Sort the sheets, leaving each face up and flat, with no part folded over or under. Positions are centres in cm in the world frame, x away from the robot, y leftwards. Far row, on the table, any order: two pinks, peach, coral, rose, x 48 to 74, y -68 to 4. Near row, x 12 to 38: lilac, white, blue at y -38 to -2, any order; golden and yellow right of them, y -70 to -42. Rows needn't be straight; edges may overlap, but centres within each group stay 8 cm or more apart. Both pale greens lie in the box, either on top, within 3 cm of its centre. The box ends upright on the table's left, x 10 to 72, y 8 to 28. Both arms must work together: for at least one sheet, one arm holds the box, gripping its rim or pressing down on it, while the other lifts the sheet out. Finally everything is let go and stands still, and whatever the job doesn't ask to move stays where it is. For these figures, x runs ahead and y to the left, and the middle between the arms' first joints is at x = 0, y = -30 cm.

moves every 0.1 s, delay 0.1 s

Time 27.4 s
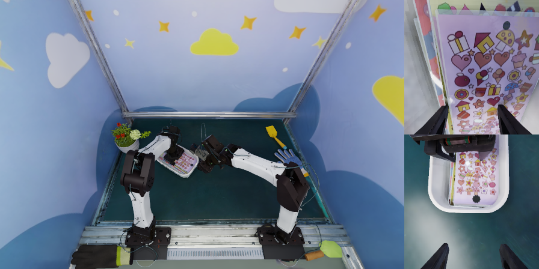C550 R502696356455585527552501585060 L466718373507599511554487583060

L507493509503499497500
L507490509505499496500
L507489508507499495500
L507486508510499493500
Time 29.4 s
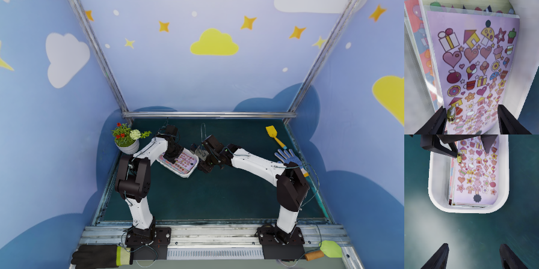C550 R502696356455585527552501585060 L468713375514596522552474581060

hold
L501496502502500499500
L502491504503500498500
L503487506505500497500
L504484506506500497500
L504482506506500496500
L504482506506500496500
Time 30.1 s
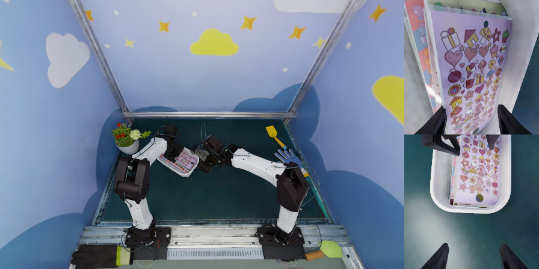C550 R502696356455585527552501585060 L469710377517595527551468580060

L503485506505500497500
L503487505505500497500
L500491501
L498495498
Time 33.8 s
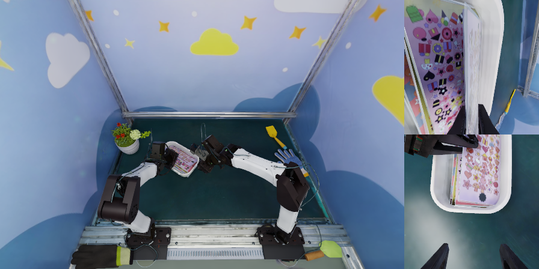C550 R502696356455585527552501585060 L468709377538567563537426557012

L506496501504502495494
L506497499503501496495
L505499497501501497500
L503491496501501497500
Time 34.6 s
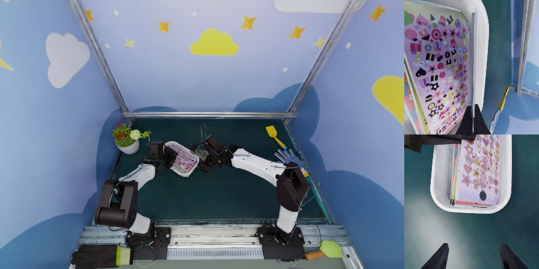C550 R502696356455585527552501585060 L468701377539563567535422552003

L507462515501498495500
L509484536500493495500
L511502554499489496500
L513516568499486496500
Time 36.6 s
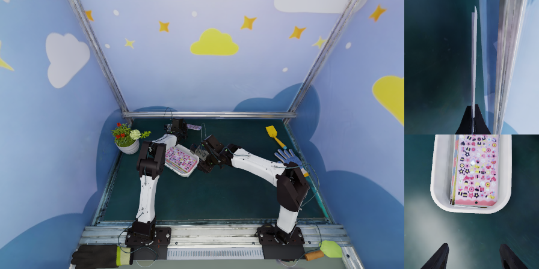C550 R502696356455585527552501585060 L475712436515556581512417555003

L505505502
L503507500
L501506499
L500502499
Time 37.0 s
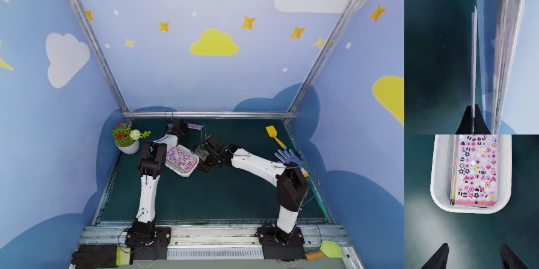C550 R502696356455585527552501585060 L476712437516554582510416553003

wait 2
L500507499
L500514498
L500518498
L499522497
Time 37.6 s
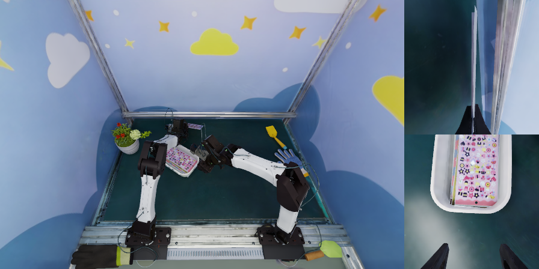C550 R502696356455585527552501585060 L476713438516553583510415552003

L500518497497500501514
L500513498496500501513
L500511498495500501524
L500510499493500502515
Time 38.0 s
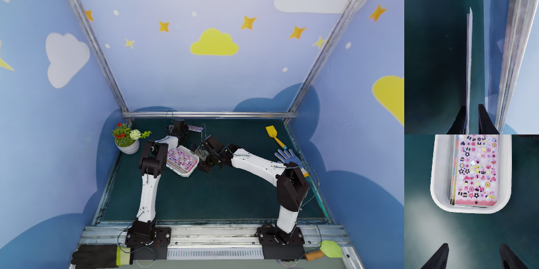C550 R502696356455585527552501585060 L476716438516554583510416553022

L499512496489500503518
L498516492484500503511
L497519487478500505516
L496520484472500506511
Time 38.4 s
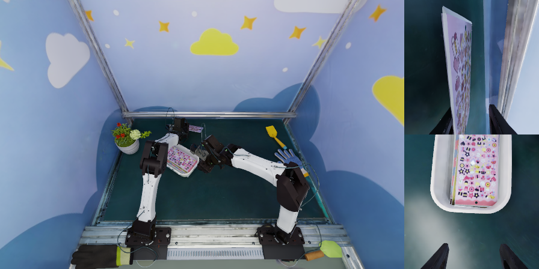C550 R502696356455585527552501585060 L477716440516559580511419558042

L495522477468500507511
L494524469465500507505
L492522459467500507508
L491517454469500506506
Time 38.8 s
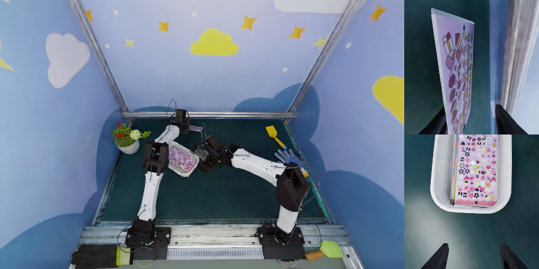C550 R502696356455585527552501585060 L477713440513573567514431571056

L490495452473500505509
L491471457478500504506
L492461453480502504508
L491463445480504505505
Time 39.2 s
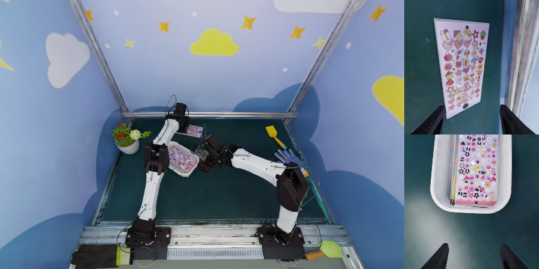C550 R502696356455585527552501585060 L475702433510583555516444581068

L489489425475510507500
L488500409474515508500
L488494402477519507500
L490481407483521505500
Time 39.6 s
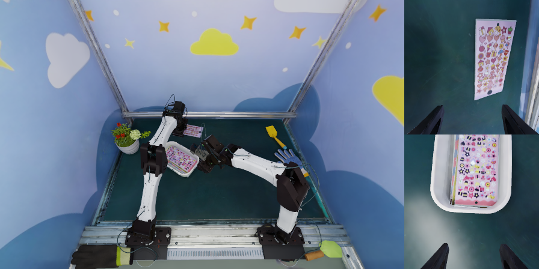C550 R502696356455585527552501585060 L471704410507595532527467591070

L492480415487522504500
L492488415486523505500
L492504427485520505500
L492514438485516505500
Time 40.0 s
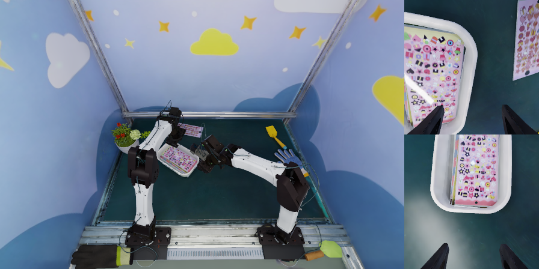C550 R502696356455585527552501585060 L469699391508597523542476587070

L492526454486511505500
L492532463488507504505
L493534472490505504500
L492535478492504504500
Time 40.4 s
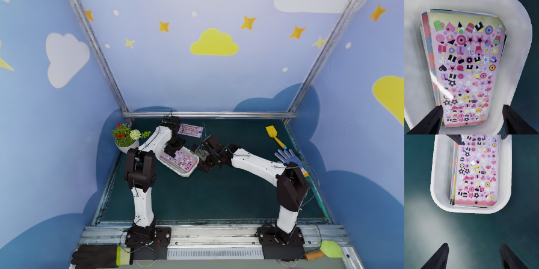C550 R502696356455585527552501585060 L467708380506599510551488585073

L494524483494503504500
L494516486494502503500
L495509487495502503500
L495506486494502503500
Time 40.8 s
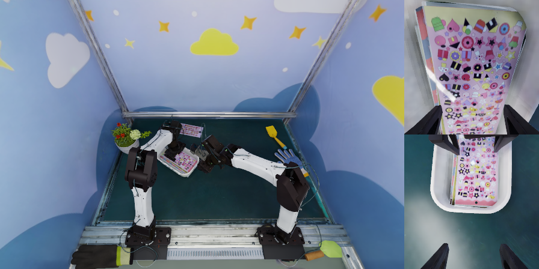C550 R502696356455585527552501585060 L467714379505599509552490585074

L494506484494502503500
L494506483493502503500
L495506483493501503500
L496503487495501502500
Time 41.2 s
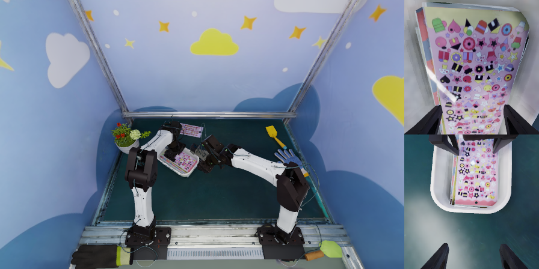C550 R502696356455585527552501585060 L466715378504600508553491584074

L497502491496501501500
L499501495
L499499498
hold
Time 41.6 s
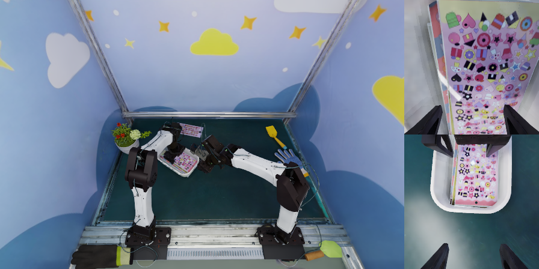C550 R502696356455585527552501585060 L466716374502600503554496584074

hold
L500499502
L501499502
L500499502
L501499502
L500499502
L501499502
L501499502
L503503503
L504507505
L503510505
L503511505
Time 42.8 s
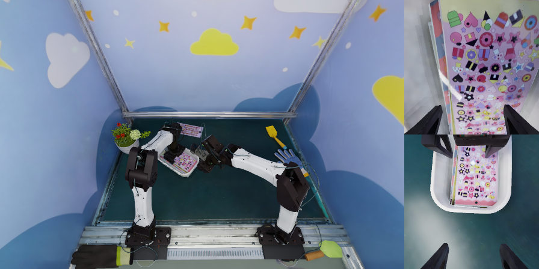C550 R502696356455585527552501585060 L466717374502600502554497584074

L503509504
L503508503
L502508501
L502508499
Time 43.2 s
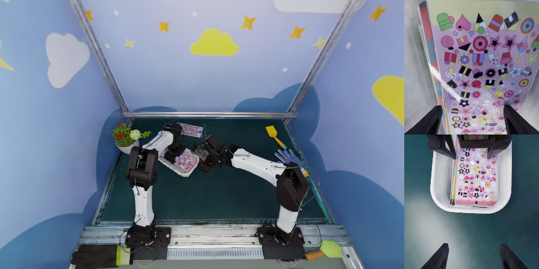C550 R502696356455585527552501585060 L466718376503600504554495584074

L501507496500499500494
L500507494501499499494
L498507492501499499488
L496505489500499499488
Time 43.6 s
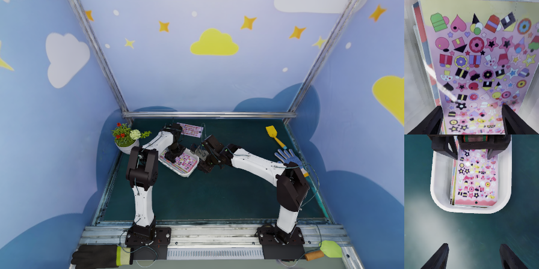C550 R502696356455585527552501585060 L466719376503600506554494584068

L496505488500500499488
L496505488500500499488
L496505487500500499488
L496505487499500499488
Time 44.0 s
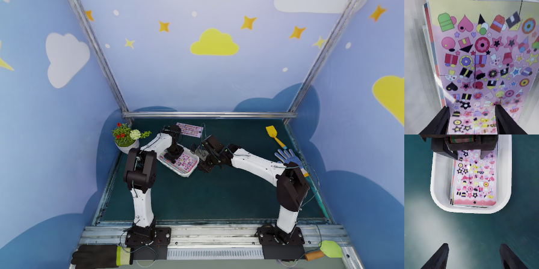C550 R502696356455585527552501585060 L465719375503600508554492584052

L498505489499500499488
L499505490498500499489
L500506492498500499494
L500506493
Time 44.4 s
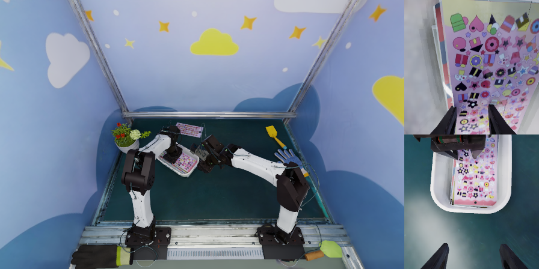C550 R502696356455585527552501585060 L464719373503600508554491584037

L501506493
L501505494
L500505494
L500505494
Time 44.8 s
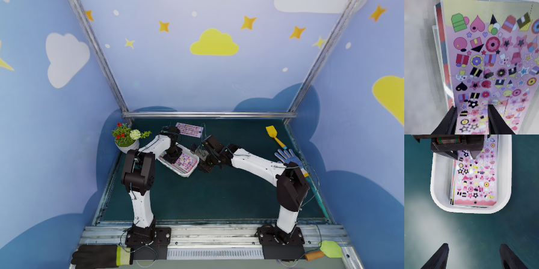C550 R502696356455585527552501585060 L464719373503600509554490584037

L500504494
L500504494
L500504494
L500504494
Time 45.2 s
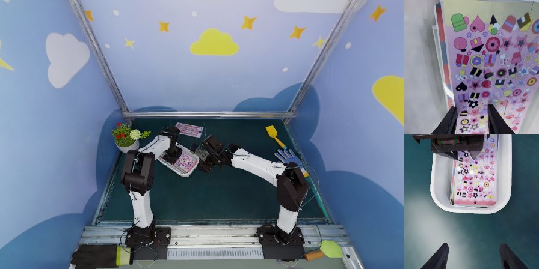C550 R502696356455585527552501585060 L464719373504599510554490584037

L500504494
L500504494
L500504494497500500500
L500503494497500500500
L499503495497500500500
L499503495497500500500
L499500494498500499506
L499497493499500499506
L501495495500500498520
L502492498502501497516
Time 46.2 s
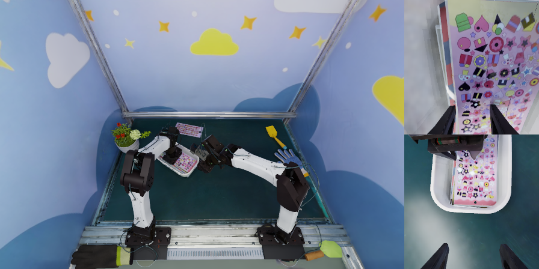C550 R502696356455585527552501585060 L463719372504599509553490584046

L505493504503501497521
L509494511504501497513
L507494509503501498507
L505494508
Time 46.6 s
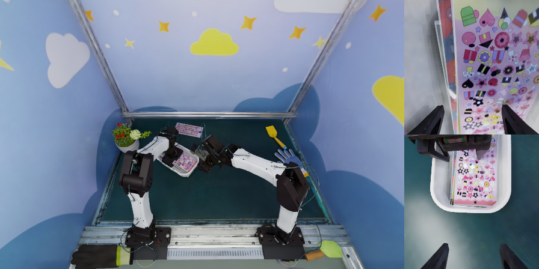C550 R502696356455585527552501585060 L464719371507599509553488584070

L503494508
L503494508
L503494508
L503494508
L503494508
L502494508
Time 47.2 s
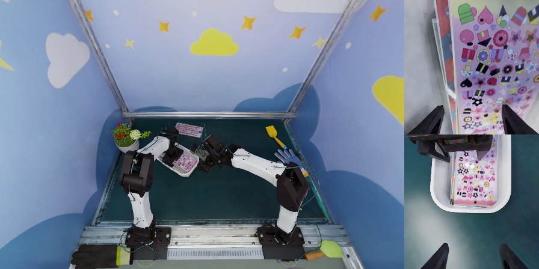C550 R502696356455585527552501585060 L465719372507599510554488584070

L501495506
L500497503
hold
hold
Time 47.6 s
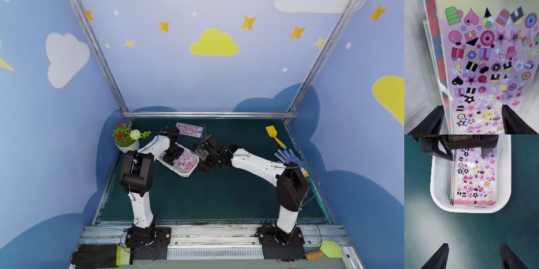C550 R502696356455585527552501585060 L465718373508599511554486583070

hold
L499500500500500500494
L499500500500500500494
L499500500500500500490
L499500500500500500493
hold
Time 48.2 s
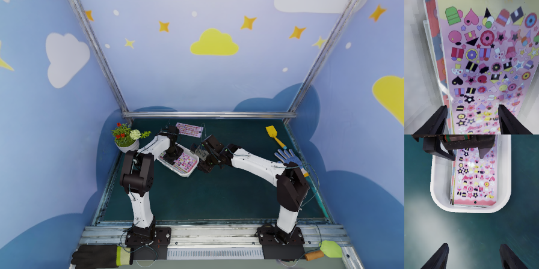C550 R502696356455585527552501585060 L465718373508599511554486583058

hold
hold
hold
L500500500500500500494
L500500500500500500494
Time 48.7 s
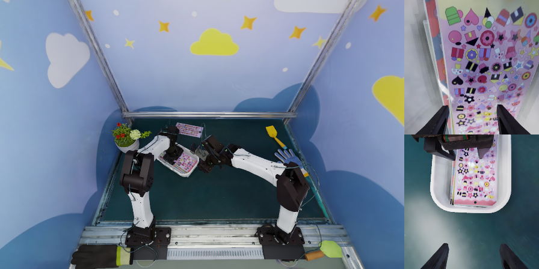C550 R502696356455585527552501585060 L465718373508599511554486583057

L500500500500500500489
L500500500500500500492
L500500500500500500495
hold
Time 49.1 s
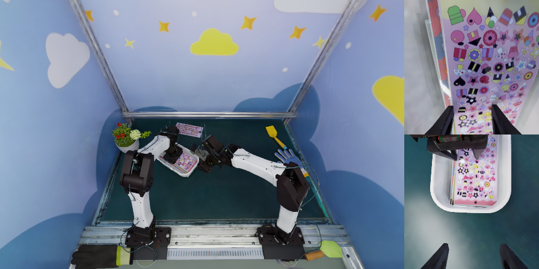C550 R502696356455585527552501585060 L465718373507599511554487583045

hold
hold
L500500501501500500494
L500500501501500500494
L501500502501500500490
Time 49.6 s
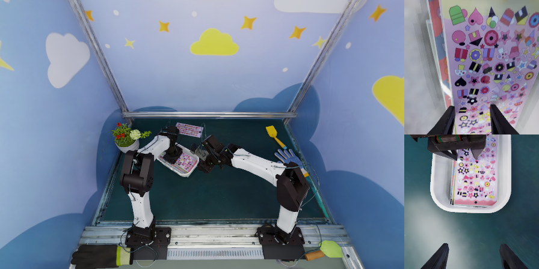C550 R502696356455585527552501585060 L465718373507599510554488583039

L501500501500500500493
L501500502
L501499502
L501499502
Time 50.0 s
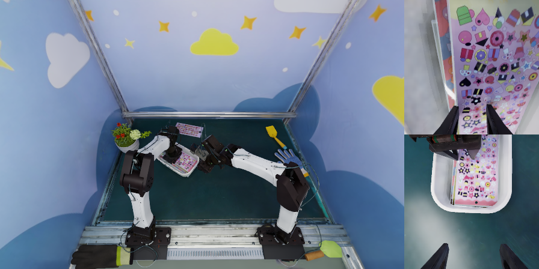C550 R502696356455585527552501585060 L465718373507599510554488583033

L501499502
L502499504
L503499506
L504495506503500498500
L504492506505500497500
L504489505507500496500
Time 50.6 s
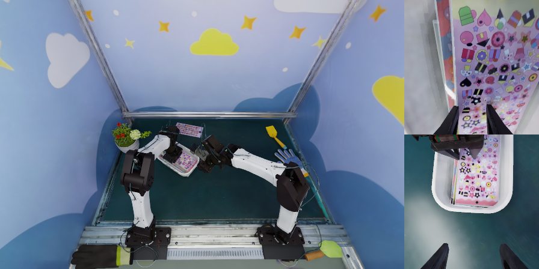C550 R502696356455585527552501585060 L465718373507599510554488583033

L504485506509500494500
L505483506511500493500
L506481507512500492500
L506484506510500493500
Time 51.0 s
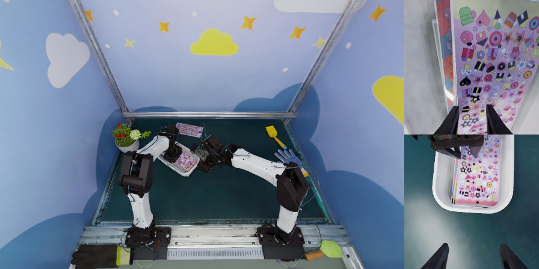C550 R502696356455585527552501585060 L466716374510598516553481583033

L505488505507500495500
L504492503505500497500
L503493502504500497500
L503493502504500497500
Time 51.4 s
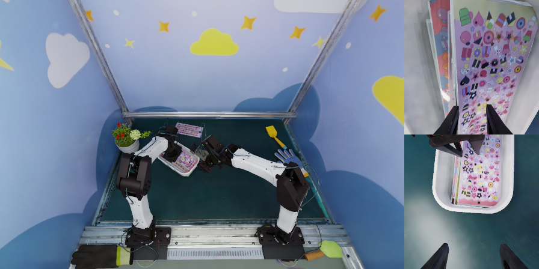C550 R502696356455585527552501585060 L466714375512598519553478582033

L502493502504500497500
L503493502504500498500
L502495501
hold
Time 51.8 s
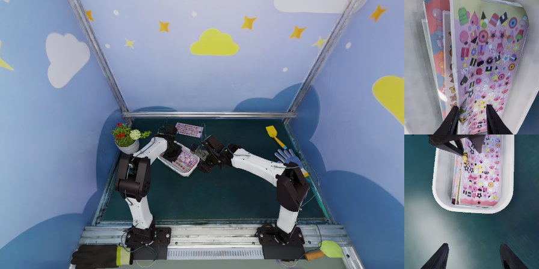C550 R502696356455585527552501585060 L467713376514596522552474581033

L498501498
L498501498
L498501498
L498501498
L498501498
L499501498
L499501498
L499501498
L499501498
L499501498499500500494
L499500498499500500494
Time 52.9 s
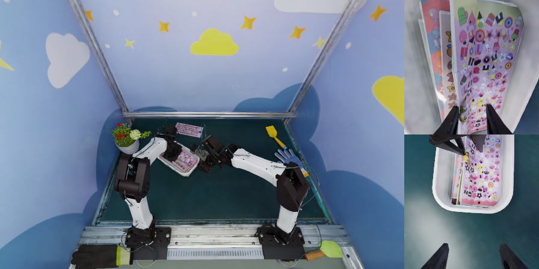C550 R502696356455585527552501585060 L467713376515596523552473581032

L500500499499500500488
L501499500500500500489
L501498501500500500488
L501498503501500499491
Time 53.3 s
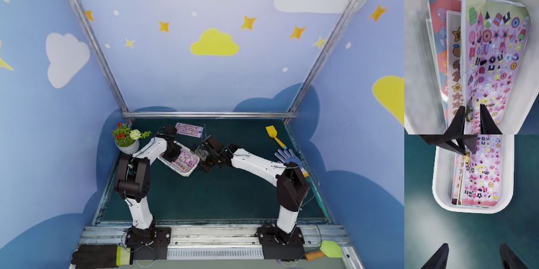C550 R502696356455585527552501585060 L466713375513597521552475582017

L501497504502500499492
L502497505502500499494
L502497505502501499495
L502497505502500499495
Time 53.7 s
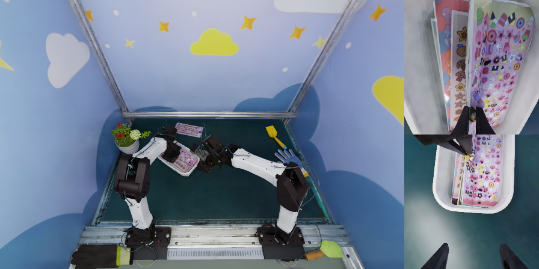C550 R502696356455585527552501585060 L466713374513597520552476582009

L502497505502500499495
L502497505502501499504
L501497505
L501497504
L502497503
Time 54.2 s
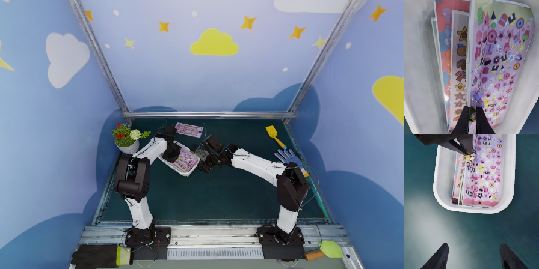C550 R502696356455585527552501585060 L466713375514597521552475582009

L502488502
L500479501
L501460502
L500446500
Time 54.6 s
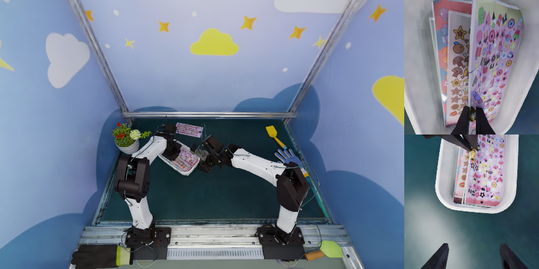C550 R502696356455585527552501585060 L468707378516596524552471581009

L501433500498500502500
L499431495495499504500
L497460485491499505500
L494496477486499506500
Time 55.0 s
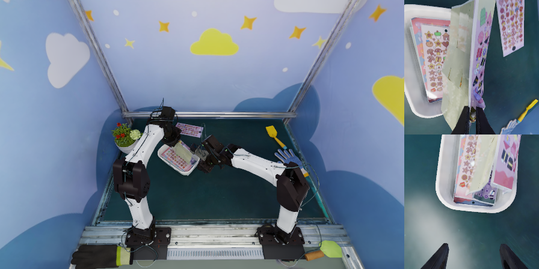C550 R502696356455585527552501585060 L471677386521590538551457575009

L492529472481499507500
L491533475482498507500
L492527482486498506500
L493523484488498506500
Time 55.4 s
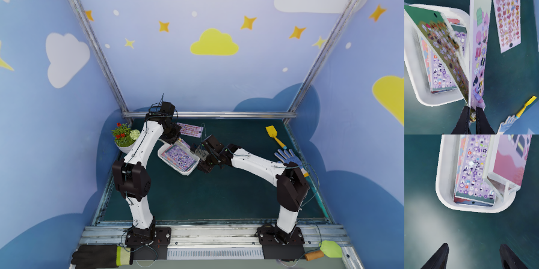C550 R502696356455585527552501585060 L470679382519593530551464578009

L494521487490499505500
L496515490493499503500
L497507494496500502500
L498501498
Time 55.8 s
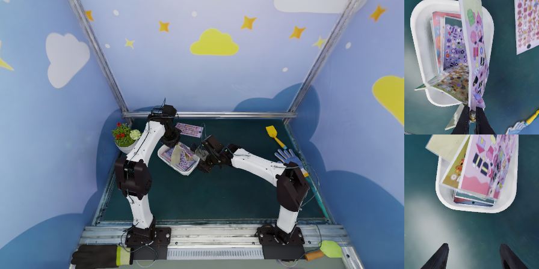C550 R502696356455585527552501585060 L469684379515596522552474581009

L500499501
L500498502
L501498502
L501497502
L501497502
L501497502
L501497502
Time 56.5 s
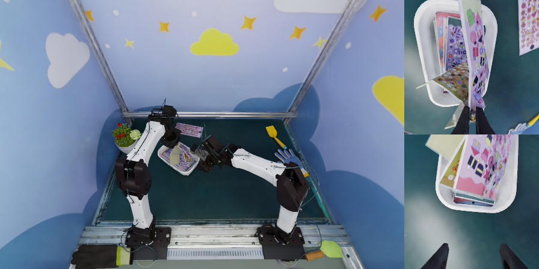C550 R502696356455585527552501585060 L469684379514597522552474581009

L501498502
hold
hold
hold
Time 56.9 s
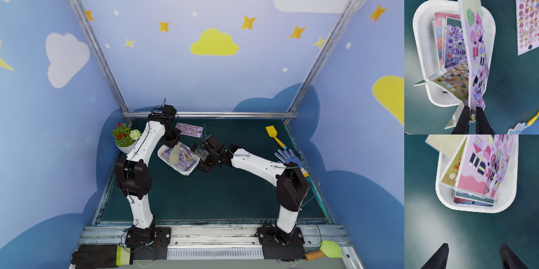C550 R502696356455585527552501585060 L469684379514596522552474581009

hold
R523496493500503501500 L500489499
R546492487501506502500 L500479498
R565486481502508503500 L500470497
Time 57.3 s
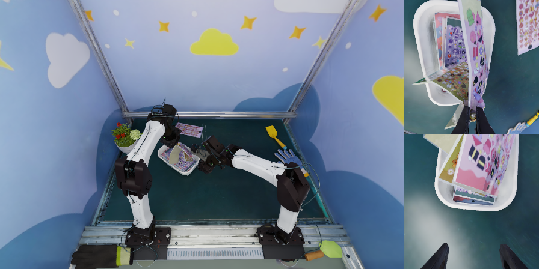C550 R508698354457587526554501584060 L469681380514596523552473581009

R567474482504509506500 L500469494
R563474484506507508500 L501474488498501501500
R563483483505504507500 L503479484496503502500
R564493482503500505500 L512489473495509504500
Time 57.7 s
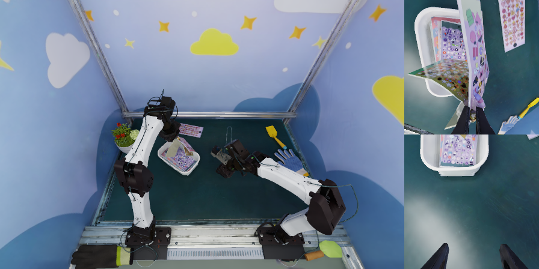C550 R529692349456583534563501578060 L469671380515595526552470580009

R564496481503496504500 L520496465495515506500
R564498479502493504500 L527504455495521509500
R564500475502490503500 L530503449497525510500
R561502472501488503500 L529498448500526510500
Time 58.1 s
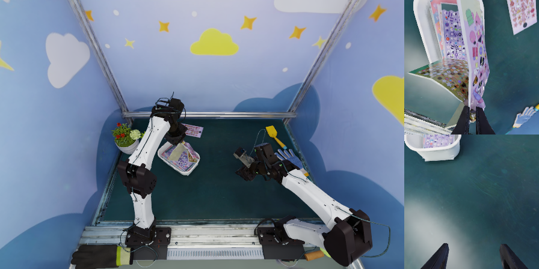C550 R553689346455579541567501574060 L478671371514597518566478572009

R559504470501486504500 L528495450502527509500
R556504468500484504500 L526497454502527509500
R554504466501483505500 L524501457501527510500
R527502471501483505500 L523505462500527512500
